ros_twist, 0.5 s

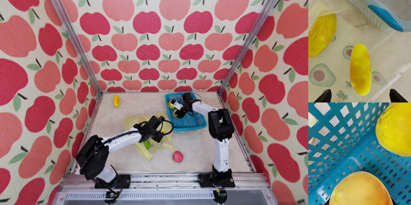R 469 -132 42, 29 35 -89, 77 -64 0, 54. L 271 40 108, 41 -34 -85, -64 -77 0, 80. Camera -115 58 891, 64 0 -77, -1 -100 -1

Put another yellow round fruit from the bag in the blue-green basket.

right_twist: {linear: {x: 0.001, y: 0.002, z: 0.001}, angular: {x: 0.00, y: 0.00, z: 0.00}}
right_gripper: {position: 0.079}
left_twist: {linear: {x: 0.000, y: -0.001, z: -0.001}, angular: {x: 0.00, y: 0.00, z: 0.00}}
left_gripper: {position: 0.080}
